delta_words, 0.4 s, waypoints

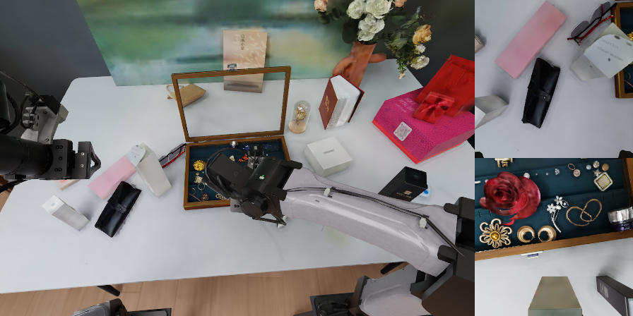R 32 543 268, 4 88 48, 100 -2 -6, 22. L -341 395 269, -2 88 48, 100 0 5, 92. Camera 696, -2 82 58, 100 2 0

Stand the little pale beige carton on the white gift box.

R right 132 up 10 away 101 ccw 14 tipleft 1 close 11 L right 0
